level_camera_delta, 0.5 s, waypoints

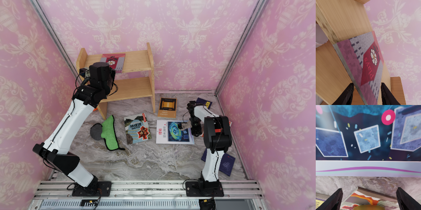R 261 855 474, 22 97 -2, 2 2 100, 78. L -256 437 581, -17 27 95, 34 -89 31, 44. Camera 885, 0 77 64, 100 0 0

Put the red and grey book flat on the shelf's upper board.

R500493503501500501501 L498483499506499497501
